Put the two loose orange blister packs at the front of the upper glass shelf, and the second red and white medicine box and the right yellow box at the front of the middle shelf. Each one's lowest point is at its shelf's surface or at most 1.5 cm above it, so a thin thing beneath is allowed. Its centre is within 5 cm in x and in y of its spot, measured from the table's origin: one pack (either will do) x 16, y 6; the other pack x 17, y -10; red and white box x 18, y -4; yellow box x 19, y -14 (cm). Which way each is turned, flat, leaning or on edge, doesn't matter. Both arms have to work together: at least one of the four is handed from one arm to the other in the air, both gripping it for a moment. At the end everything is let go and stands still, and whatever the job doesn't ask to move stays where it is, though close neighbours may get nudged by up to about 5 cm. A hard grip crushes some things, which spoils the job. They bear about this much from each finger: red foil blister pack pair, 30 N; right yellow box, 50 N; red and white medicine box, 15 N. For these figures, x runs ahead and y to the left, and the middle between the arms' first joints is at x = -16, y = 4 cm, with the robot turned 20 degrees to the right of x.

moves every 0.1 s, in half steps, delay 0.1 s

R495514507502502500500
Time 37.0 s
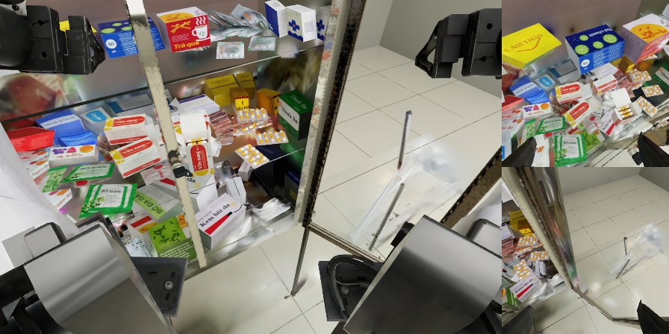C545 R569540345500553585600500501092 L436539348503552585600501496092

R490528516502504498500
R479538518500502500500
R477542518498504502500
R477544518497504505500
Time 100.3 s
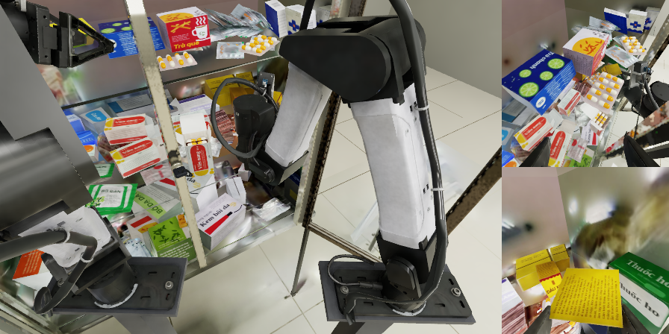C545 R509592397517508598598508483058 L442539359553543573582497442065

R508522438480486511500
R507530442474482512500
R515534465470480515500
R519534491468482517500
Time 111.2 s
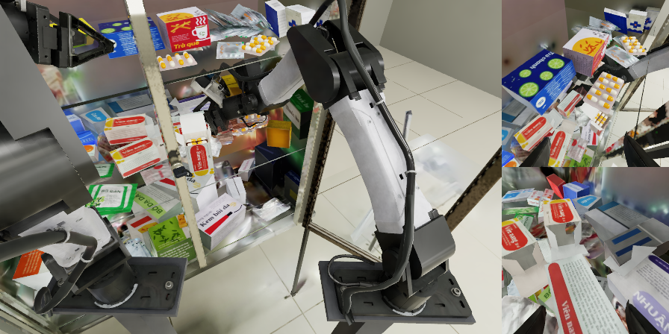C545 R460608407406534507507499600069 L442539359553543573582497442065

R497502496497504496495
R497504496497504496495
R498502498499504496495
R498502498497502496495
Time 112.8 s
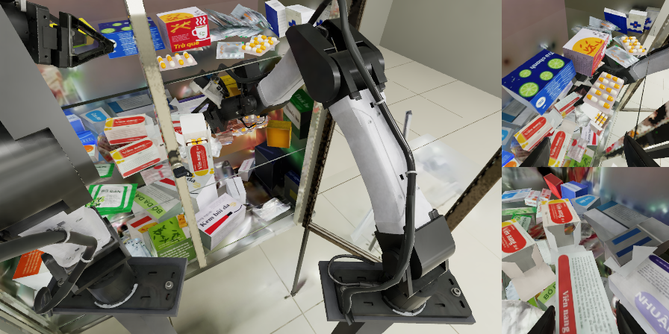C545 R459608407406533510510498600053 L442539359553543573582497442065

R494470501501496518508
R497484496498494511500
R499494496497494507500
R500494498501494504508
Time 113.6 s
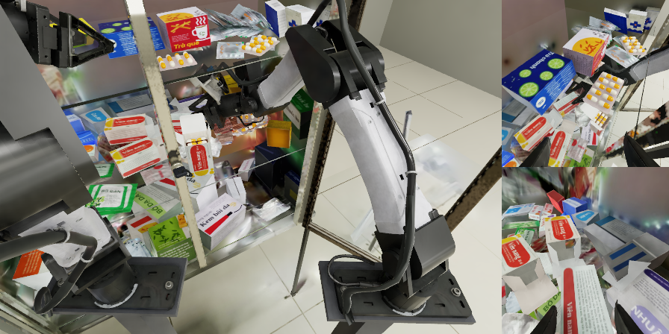C545 R458604407404526508509499600049 L442539359553543573582497442065

R501496506
R501498506502500502508
R499498506
R499498506
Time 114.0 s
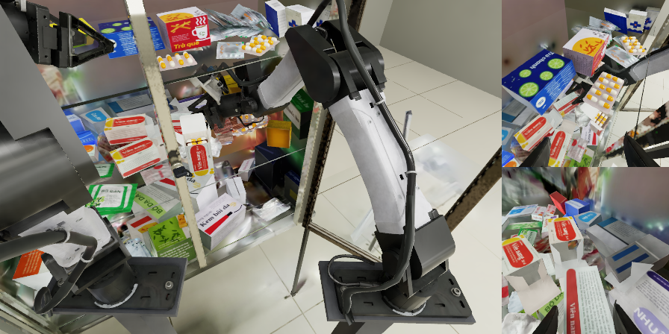C545 R458604407404525507507499600047 L442539359553543573582497442065

R499496504
R499496504
R497500505504500499524
R493502505504502497524
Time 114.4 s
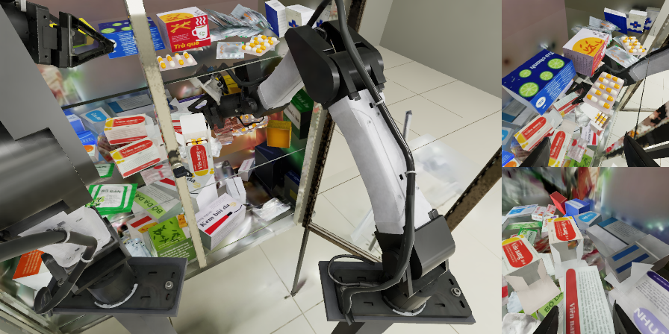C545 R458604407403525508507499600059 L442539359553543573582497442065

R493506505505502493512
R493508507505504491500
R491512508509504491500
R489516506508504489500
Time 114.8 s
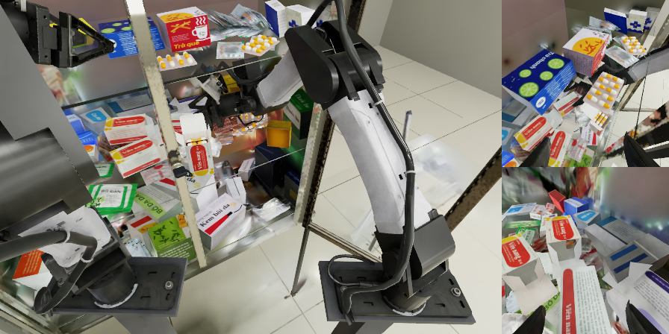C545 R457604408404527508508498600071 L442539359553543573582497442065

R490522504506504487500
R492522503506504485500
R495520505506504487500
R495518505506502489500
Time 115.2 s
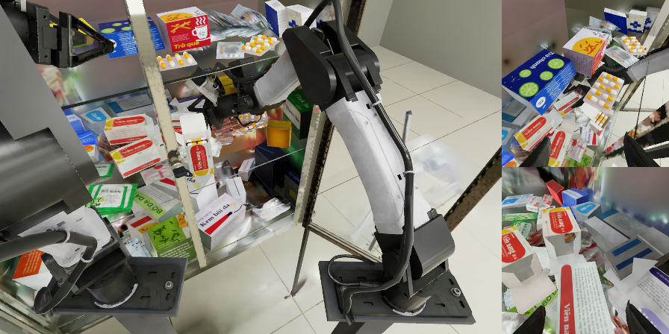C545 R456607408406532508508497600071 L442539359553543573582497442065

R495518505504502489500
R496516503504502489500
R496510503505502493500
R496508501505502495495
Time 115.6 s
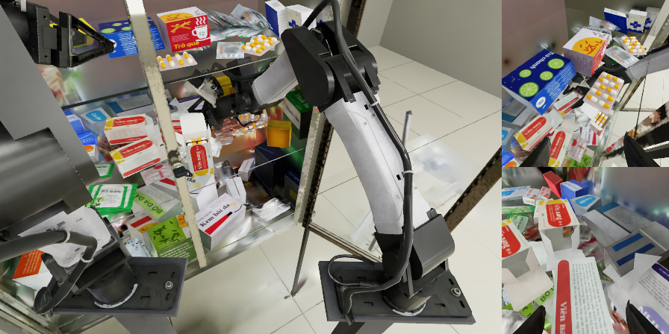C545 R456609408407535508508496600071 L442539359553543573582497442065

R496506501503502495495
R496508501501502496495
R496506501501502496495
R498506500501502496495
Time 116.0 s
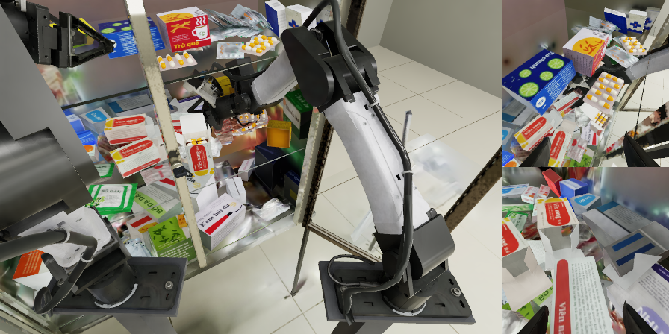C545 R456609408407536509508495600064 L442539359553543573582497442065

R500502500502502498495
hold
hold
hold
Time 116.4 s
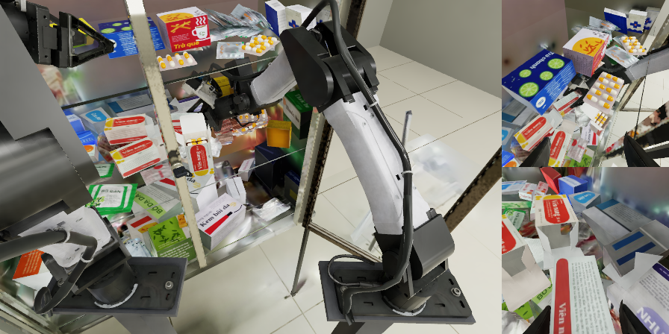C545 R456610408408537510508494599059 L442539359553543573582497442065

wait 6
R499500496500500500495
R499500494500500500495
R501500492
R501500492
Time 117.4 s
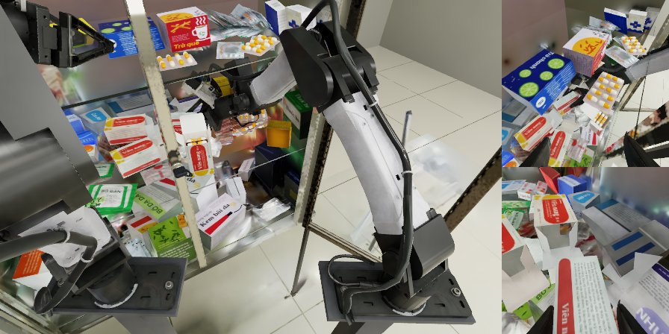C545 R456610409408537511509493599054 L442539359553543573582497442065

R501500492498500500495
R501500492498500498495
R501500492
R503500491
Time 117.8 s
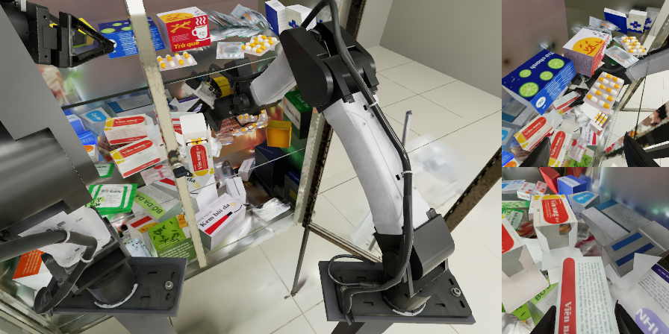C545 R455610409408537511509493599050 L442539359553543573582497442065

R503500491
R501500494
R501500496
hold
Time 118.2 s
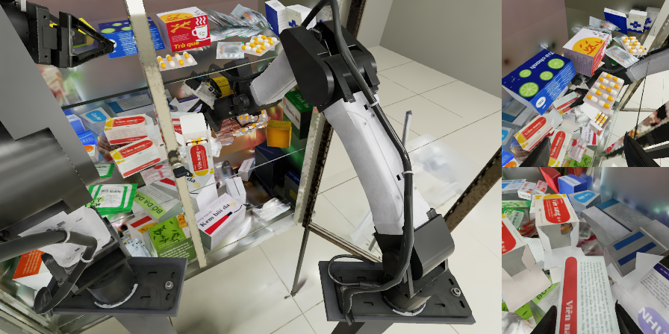C545 R456610408408538511509493599050 L442539359553543573582497442065

hold
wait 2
R500500500498498502495
R500500498500498502495
R500500498498498502495
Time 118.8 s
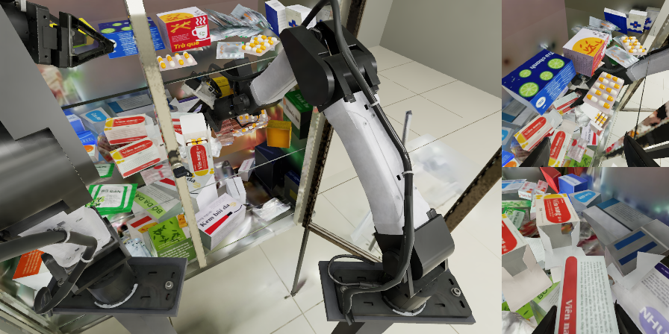C545 R456610408408538511509494599048 L442539359553543573582497442065

hold
hold
R500490498499498508508
R500480500500498512500
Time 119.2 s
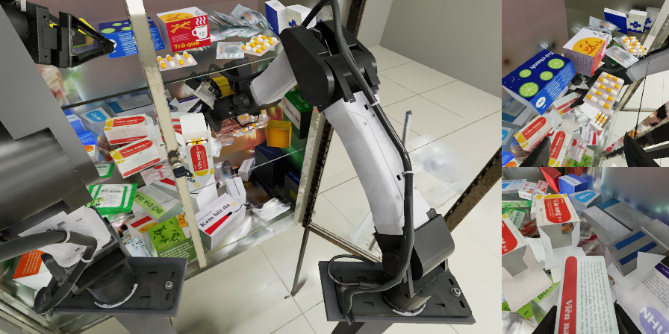C545 R456610408408537511509494599048 L442539359553543573582497442065

R502474500501500516500
R502466502501500520500
R503470504500500514500
R501474506499500508500
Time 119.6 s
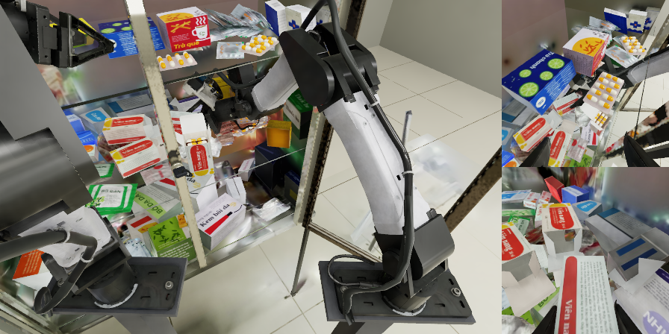C545 R455608406405530510509495599048 L442539359553543573582497442065

R501476508
R502476510503500506500
R502478510505500505500
R502478510505500505500
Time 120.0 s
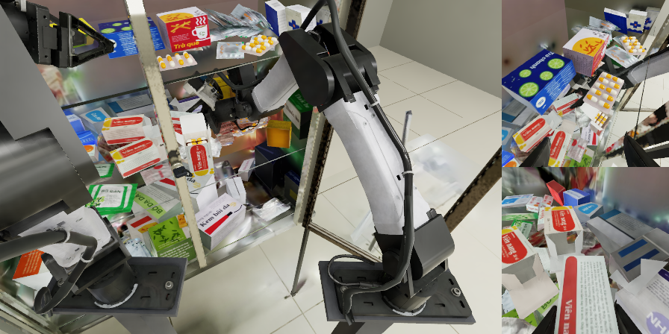C545 R455608406405529509508497600048 L442539359553543573582497442065

R502480510507500503500
R501482508
R502484510
R502484510
R501484508
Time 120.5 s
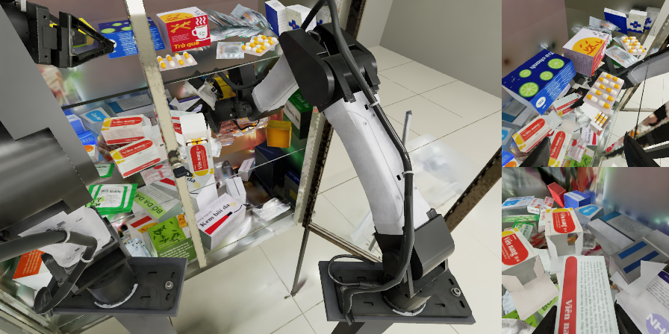C545 R455607406405529509508496600048 L442539359553543573582497442065

R499484506
R497484505
R497484505
R497488505
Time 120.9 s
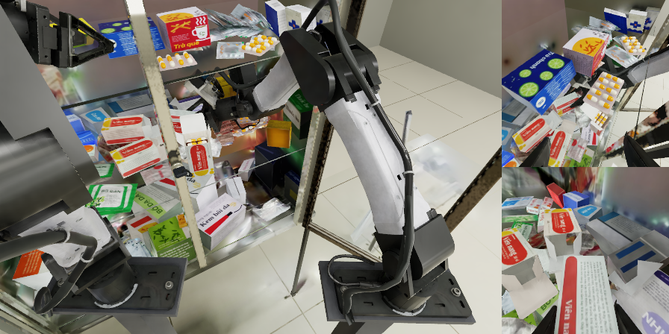C545 R455607406405528509509496600048 L442539359553543573582497442065

R497490505
R499494504
R498494502
hold
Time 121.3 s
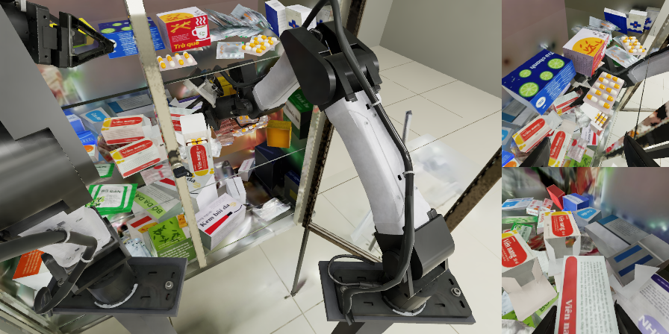C545 R455606407404528510508494599048 L442539359553543573582497442065

hold
hold
hold
hold
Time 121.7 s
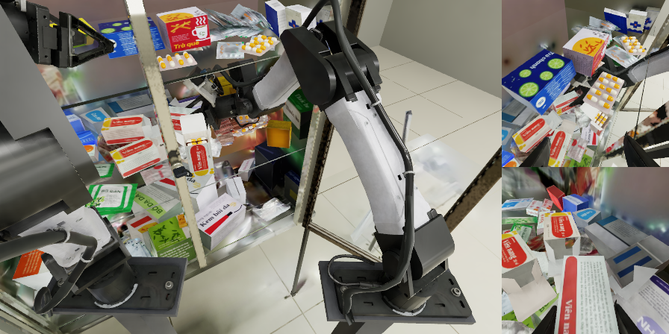C545 R455605407404528510508494599048 L442539359553543573582497442065

hold
R499476506498502512500
R498450511496506527500
R502454510487508530500
R509486505469508523500
R514504512462512516500
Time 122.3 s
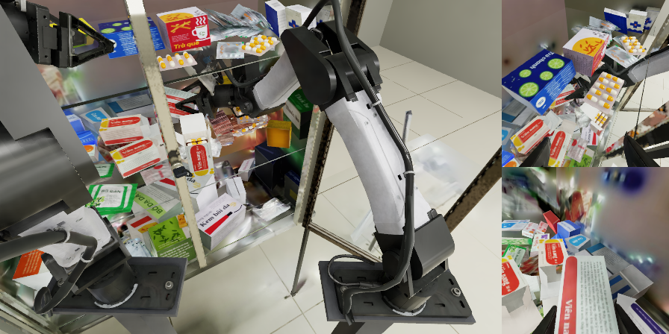C545 R453592411401510514513488598048 L442539359553543573582497442065

R515510520466516514500
R521508519474516512500
R527506516482518511500
R540518510485522504500
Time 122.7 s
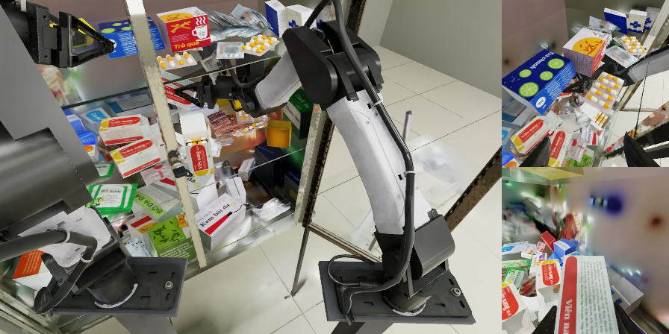C545 R455585413402500517517494598048 L442539359553543573582497442065

R553528504488526502500
R566524496496528499500
R575526490500530498500
R582530483501532496500
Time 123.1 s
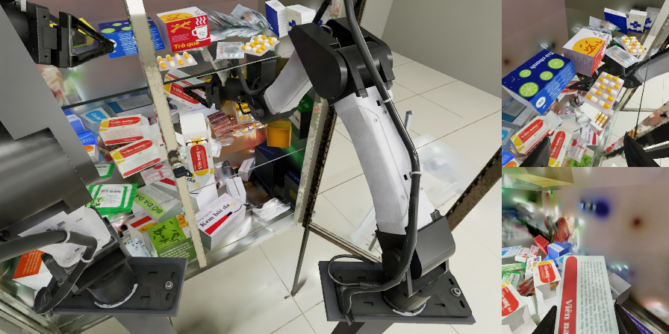C545 R462584412403498526526495597048 L442539359553543573582497442065

R584536479499532496500
R585540472499532494500
R586540468497530492500
R561538478495524493500
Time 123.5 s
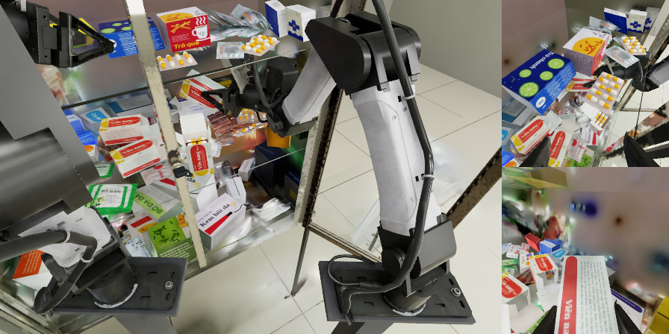C545 R476585406408497539539490592048 L442539359553543573582497442065

R561534474495520495500
R565536463495520495500
R559538466493518493500
R559540462491518491500
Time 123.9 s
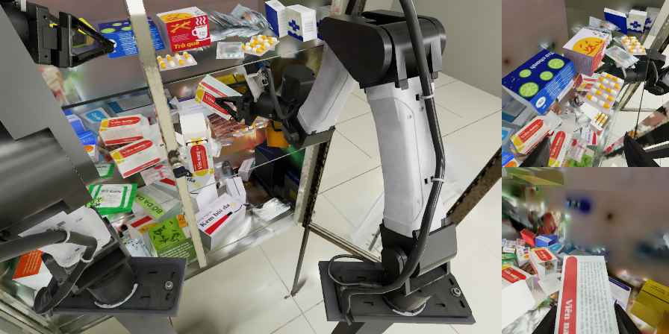C545 R484586401411498545545489589048 L442539359553543573582497442065

R563542453490516489500
R556542459491514491500
R554546455488512486500
R552556443481508483500
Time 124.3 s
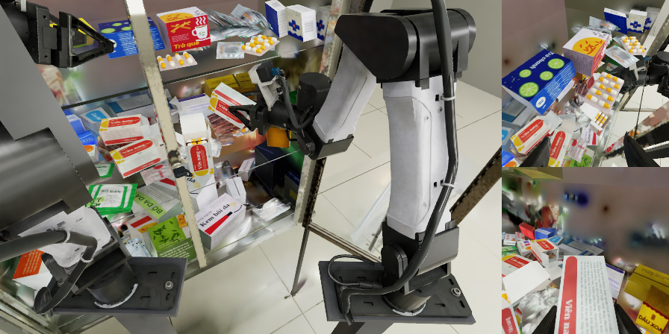C545 R492588394413503549548489587048 L442539359553543573582497442065

R539550453483508484500
R529552453483502482500
R520564448478498477500
R504564447482492475500
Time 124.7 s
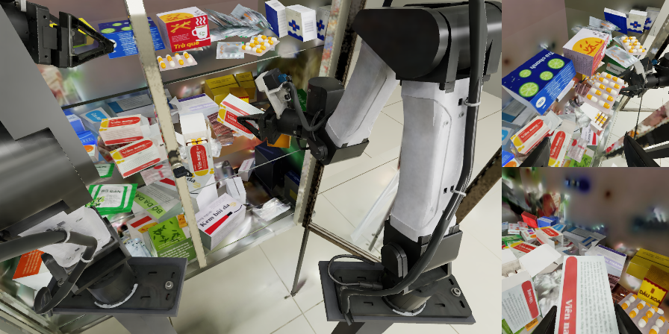C545 R496593387414515549548493587048 L442539359553543573582497442065

R483556454488486476500
R482544464493488483500
R482540475497490484500
R484538486497494484500
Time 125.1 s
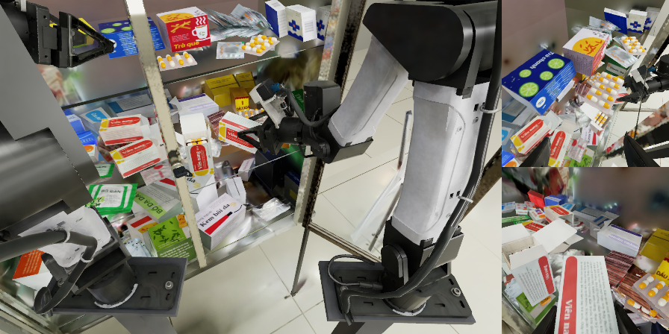C545 R495598383414526544544493590048 L442539359553543573582497442065

R486544490494496485500
R489540492496498486500
R495544493494500489500
R497546492492500489500
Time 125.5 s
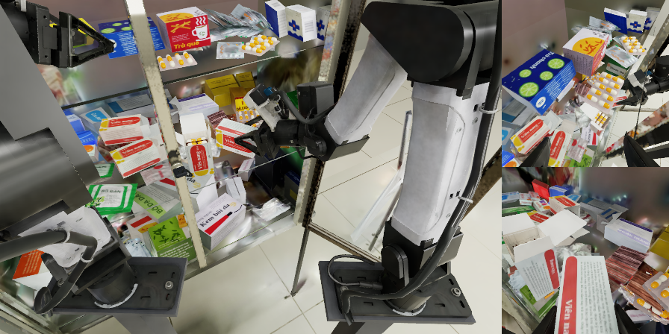C545 R493600382414530541541492591048 L442539359553543573582497442065

R499544494492500489500
R501548492491500491500
R501550492491502491500
R502556489489502492500
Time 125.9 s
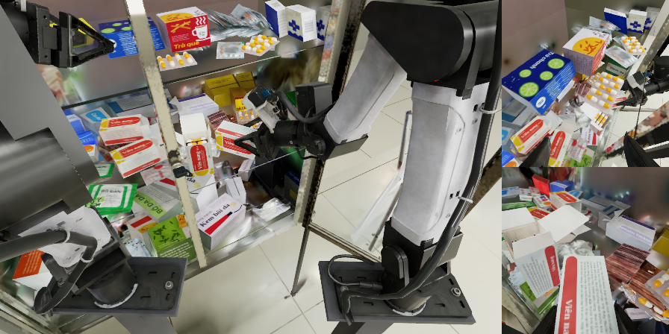C545 R493602382414532540540491591048 L442539359553543573582497442065

R502558489489502492500
R502554489489502492500
R502548489491502493500
R502546489491502493500
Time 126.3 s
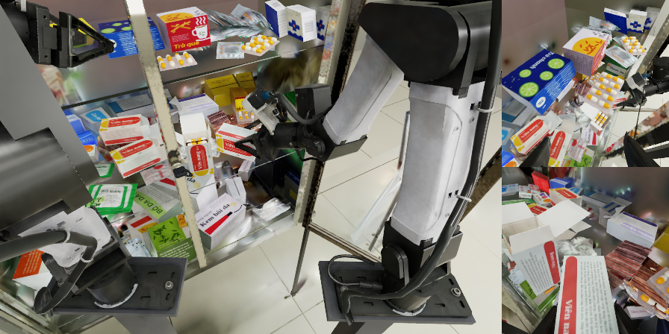C545 R493603382415533540540492591048 L442539359553543573582497442065

R502546489491502493500
R502546489489502494500
R502542489489502494500
R503532491491502495500
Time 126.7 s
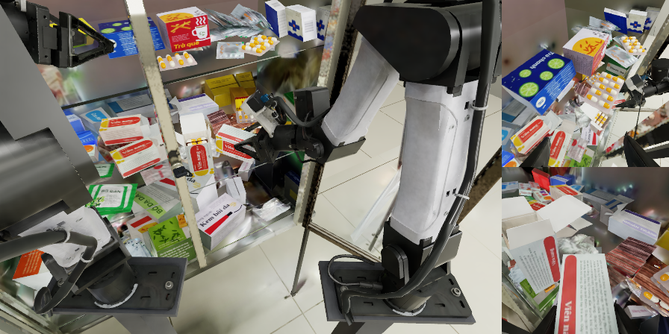C545 R493606381415535539539493592047 L442539359553543573582497442065

R503520493495502497500
R505514495
R505512495
R505512495
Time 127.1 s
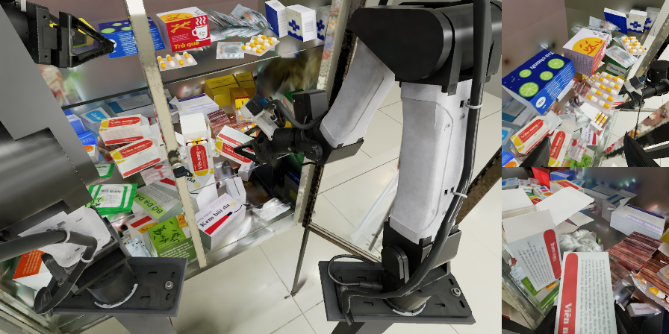C545 R493607381415535539539493592047 L442539359553543573582497442065

R505512495
R505512495
R505512495
R503512495
R503510495
R503510495
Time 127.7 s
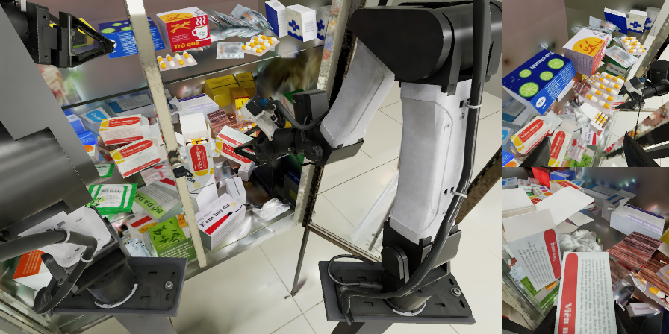C545 R493607381415535540539492592047 L442539359553543573582497442065

R503510495
R503510495
R503510495
R503510495
R503510495
R503510495
R503508495
R503510495
R504510497
R502498498493500495500
R502488498492498491500
R500482500490498487500
R492454511501496492500
R487440520505494491500
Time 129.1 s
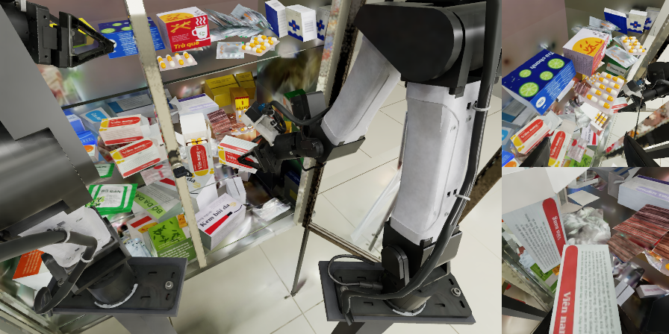C545 R495612377420549534540502592047 L442539359553543573582497442065

R485442521504494489500
R483448521507494493500
R481454521510494496500
R481460521510494500500
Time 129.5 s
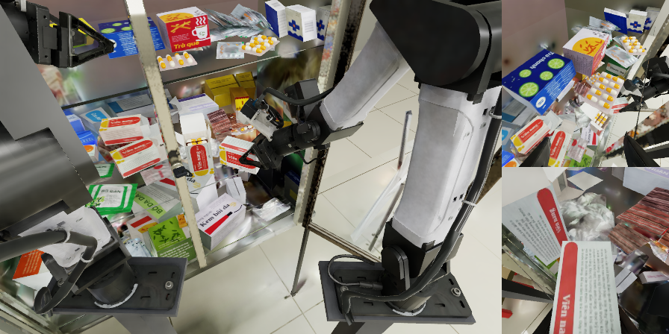C545 R496612377425559529539504592047 L442539359553543573582497442065

R481464521511494502500
R481468521511496502500
R481466521511496504500
R483466521511496504500
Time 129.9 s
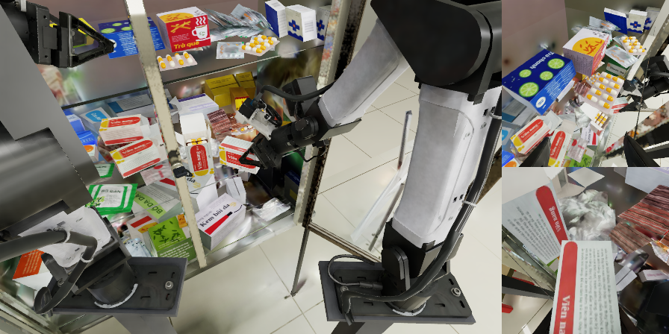C545 R496613377426561529538503592047 L442539359553543573582497442065

R483466519509496507500
R483466521509496507500
R483468519509496507500
R483468519509496507500
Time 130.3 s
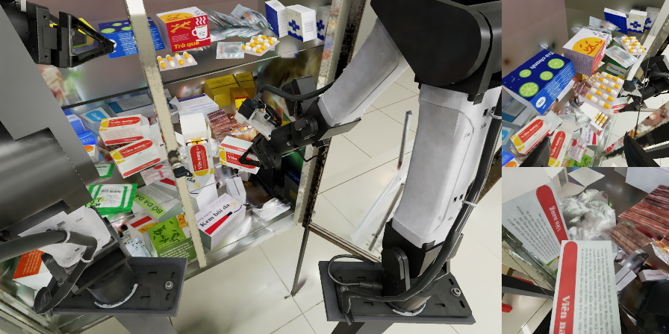C545 R496613377426561528538503592047 L442539359553543573582497442065

R485468519509498507500
R486470516509498507500
R488470514507498507500
R487472510507496507500
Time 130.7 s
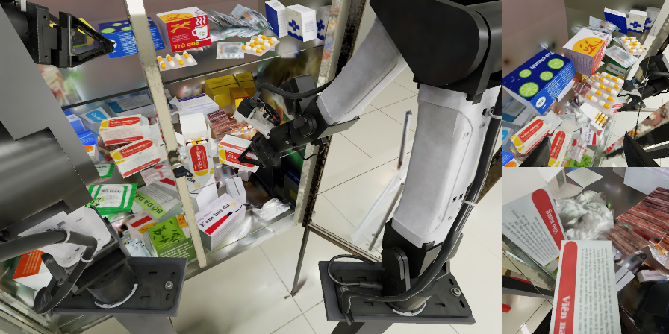C545 R495612378426561529538502592047 L442539359553543573582497442065

R491476508505496505500
R492482501503498506500
R494486499
R495488497
